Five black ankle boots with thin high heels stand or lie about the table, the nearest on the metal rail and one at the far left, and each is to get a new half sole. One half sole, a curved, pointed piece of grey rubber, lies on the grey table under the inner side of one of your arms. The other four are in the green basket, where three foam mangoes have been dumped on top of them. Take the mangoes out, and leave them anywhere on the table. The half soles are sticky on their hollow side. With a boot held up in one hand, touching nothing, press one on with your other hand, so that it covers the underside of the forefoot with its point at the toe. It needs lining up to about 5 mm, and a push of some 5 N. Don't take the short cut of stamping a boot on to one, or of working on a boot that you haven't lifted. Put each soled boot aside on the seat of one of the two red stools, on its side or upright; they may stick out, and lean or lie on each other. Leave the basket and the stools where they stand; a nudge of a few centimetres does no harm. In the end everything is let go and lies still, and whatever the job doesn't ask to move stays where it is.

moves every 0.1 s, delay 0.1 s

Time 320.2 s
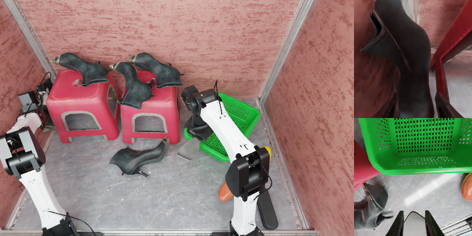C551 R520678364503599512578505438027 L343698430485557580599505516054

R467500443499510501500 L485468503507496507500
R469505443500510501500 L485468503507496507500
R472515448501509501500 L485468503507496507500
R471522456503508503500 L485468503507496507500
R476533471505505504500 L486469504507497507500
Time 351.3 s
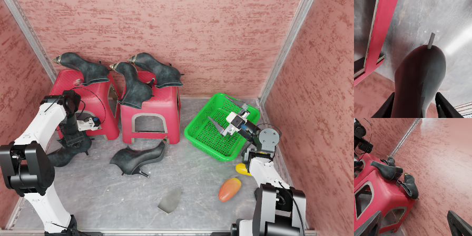C551 R535635371423475559559438551086 L391689371478597503557516419054

L505442490509493498490
L506435487515491497490
L508427481521490496490
L509417479527491495490
L510411480533492493490
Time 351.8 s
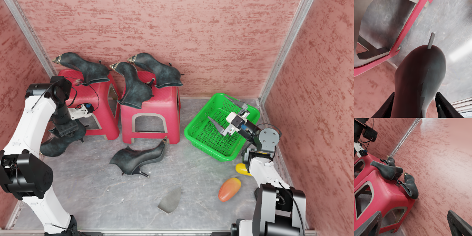C551 R535635371423475559559438551086 L391665371477595521565531431054

L511412483535494492490
L513413491539498491490
L514412498542501492490
L513410508547506494490
L511404517551509496490
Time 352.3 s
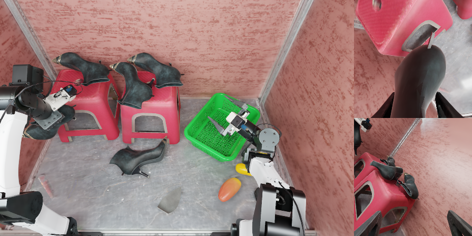C551 R535635371423475559559438551086 L393638365479582554570551450054

L508406528551513501490
L506412536549515506490
L504428545544517511490
L502436549541518515490
L500444551538518518490
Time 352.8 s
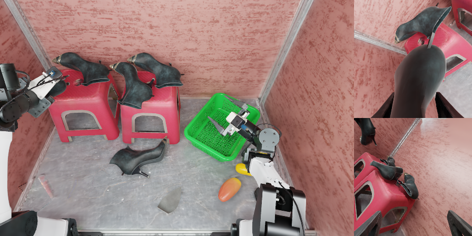C551 R535635371423475559559438551086 L392617373483550585565570471054

L499446550538517521490
L498455552536517524490
L496466554534517525490
L493482554529516526490
L492492551526516526490
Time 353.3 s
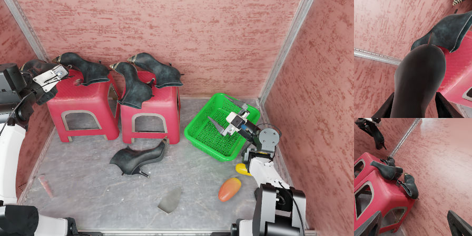C551 R535635371423475559559438551086 L387620393488529595547586479054

L494498541522514523490
L495499532519513519490
L499490520518511514490
L502481513517509511490
L506469506517508509490
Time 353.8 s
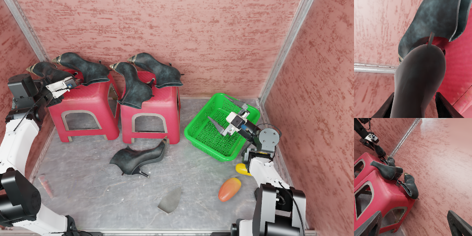C551 R535635371423475559559438551086 L380639407492528596532592476054

L508461503517508508490
L509461502516508507490
L508463501516507506490
L508463501515507505490
L508464501515507505490
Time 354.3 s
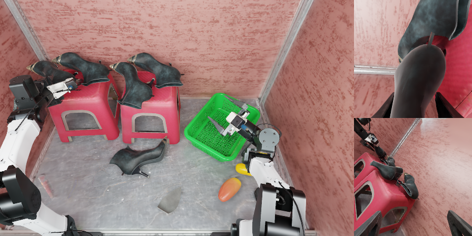C551 R535635371423475559559438551086 L380639408493526596529593477054

L507466501514506505490
L506469500513505504490
L504473499511503503490
L503476499509501502490
L502479498508501502490
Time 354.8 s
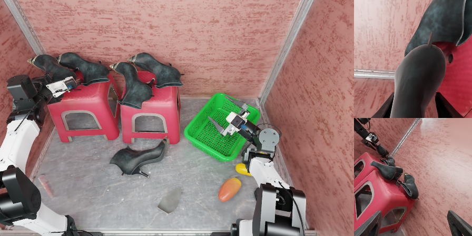C551 R535635371423475559559438551086 L381636409497519598525595482054

L501483497506500501490
L501490498503500501490
L500497499
L499504501
L499506501
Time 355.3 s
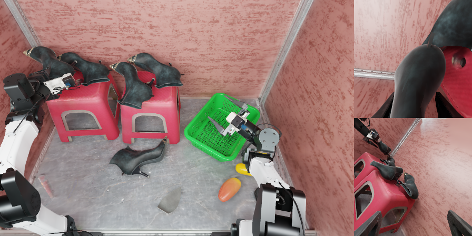C551 R535635371423475559559438551086 L382629409498511599523597489054

L499506501
L499506501
L499506501
L499506501
L499505501
L499504501
L499503501
L499502501
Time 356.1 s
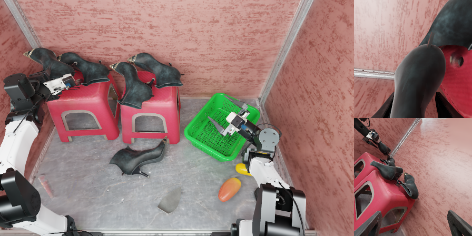C551 R535635371423475559559438551086 L382630408498513599524596488054

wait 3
L499501502502500500490
L498502503503500501490
L496511503504500501490
L495520503504500501490
L495528502
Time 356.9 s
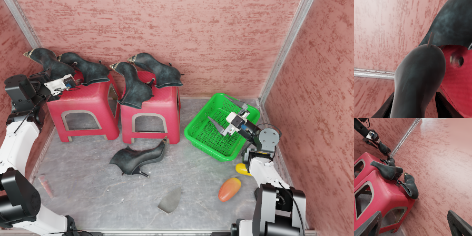C551 R535635371423475559559438551086 L382632409498512599524597489054

L496529502
L498524502503500501490
L500524502501500500490
L500520501
L500514501500501500490
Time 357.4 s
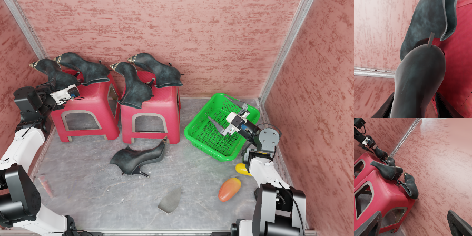C551 R535635371423475559559438551086 L381645409497514599524596487054

L500507501
L500506501
L500506501
L500506501
L500506501
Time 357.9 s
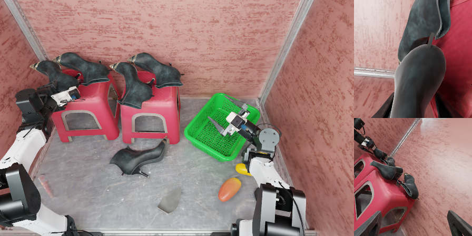C551 R535635371423475559559438551086 L381646409497513599524596488054

L500505500
L500504500
L501504500
L501504500
L501504500
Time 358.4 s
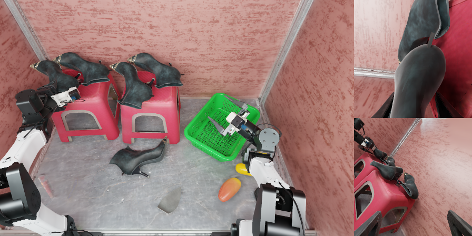C551 R535635371423475559559438551086 L381646409497512599523597489054

L501504500
L501504500
L500504500
L500503500
L501503500
L500503500
L500503500
L500503500
L500503500
L500503500
L501503500
L500503500
L500503500
L500503500
L500503500
L500503500499500500514
L501503500499500500508
L500503500499500500506
hold
L499498499
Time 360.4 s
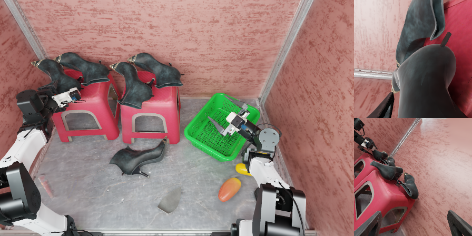C551 R535635371423475559559438551086 L381647409499513599524596487061

L499498499
L499498499
L499504499496499502506
L500510498492500505506
L501511497488501507519
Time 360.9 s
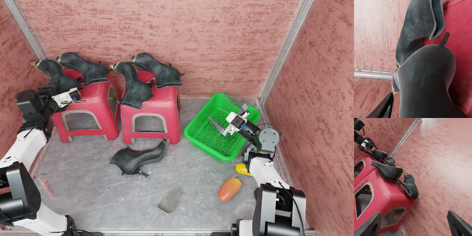C551 R535635371423475559559438551086 L381648409498515599523596486064

L502507498486502509516
L503507497483502510515
L503511497481502511507
L502510497482502511500
L503511497482503511500
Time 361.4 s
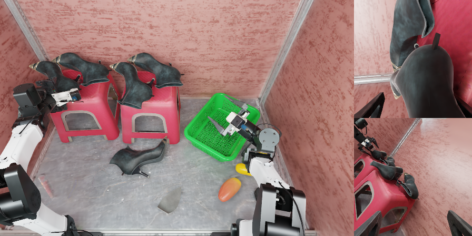C551 R535635371423475559559438551086 L381647408497526596511596474088

L503506494487502508500
L504500491493502505500
L504501481495502503500
L504500472497501502500
L506498465
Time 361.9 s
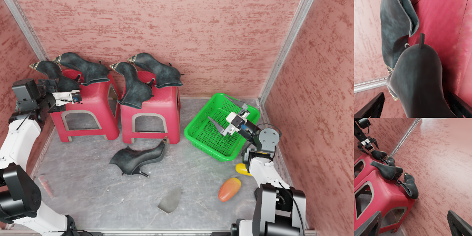C551 R535635371423475559559438551086 L381648406497536593503593464088

L506497462
L503498467
L502502472497501499500
L502504479497501499500
L503505484497501499500
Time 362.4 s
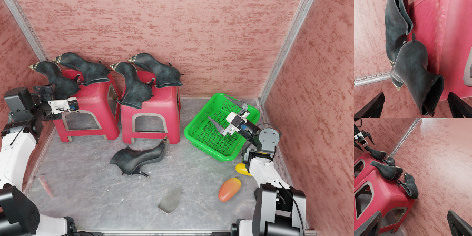C551 R535635371423475559559438551086 L382646395496535594502594465088

L503506488497502498500
L503505492497502498500
L503504493497502499500
L504504494497502499500
L503504494497501499500
